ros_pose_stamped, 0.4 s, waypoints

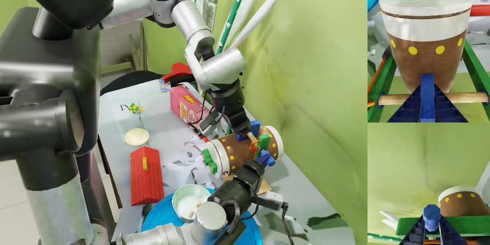R 510 -110 212, 83 55 -1, 0 -1 -100, 22. L 471 4 209, 33 6 -94, -16 99 1, 18. Camera 169 -611 851, 14 73 -67, 98 -19 0
right_pose: {position: {x: 0.5100, y: -0.1096, z: 0.2123}, orientation: {x: -0.626, y: 0.334, z: -0.334, w: 0.621}}
right_gripper: {position: 0.0216}
left_pose: {position: {x: 0.4708, y: 0.0036, z: 0.2092}, orientation: {x: -0.076, y: 0.983, z: 0.017, w: 0.168}}
left_gripper: {position: 0.0180}

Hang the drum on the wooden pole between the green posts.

right_pose: {position: {x: 0.5086, y: -0.1037, z: 0.2143}, orientation: {x: -0.626, y: 0.328, z: -0.330, w: 0.626}}
right_gripper: {position: 0.0557}
left_pose: {position: {x: 0.4708, y: 0.0036, z: 0.2072}, orientation: {x: -0.076, y: 0.983, z: 0.017, w: 0.166}}
left_gripper: {position: 0.0518}
